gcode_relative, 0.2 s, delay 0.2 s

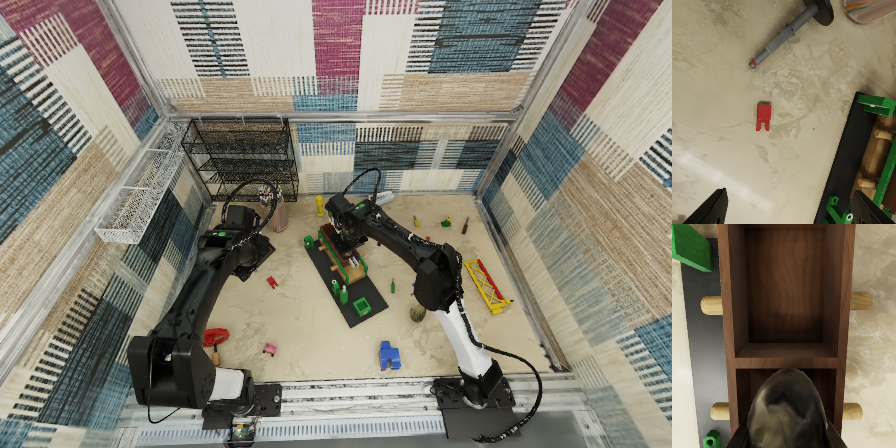R 418 17 102, 25 11 -96, 45 -89 1, 38. L 324 274 187, 39 -4 -92, 64 -70 30, 75. Camera -111 61 889, 62 -2 -78, -3 -100 0

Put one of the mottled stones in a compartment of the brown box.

T1 G91 G1 X-0.6 Y0.6 Z-0.5 A0.0 B0.0 C0.0 S0.4
T2 G91 G1 X0.0 Y0.0 Z0.0 A0.0 B0.0 C0.0 S75.0
